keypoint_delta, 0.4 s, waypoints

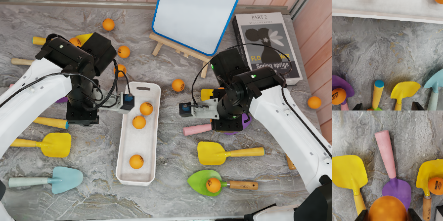R 200 727 288, -3 99 10, -2 -10 99, 38. L -130 713 284, 0 100 -1, 4 -1 -100, 51. Camera 856, 8 92 39, 100 -9 0

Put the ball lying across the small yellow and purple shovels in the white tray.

R365481463506495483515506474 L383534591503507516504494527
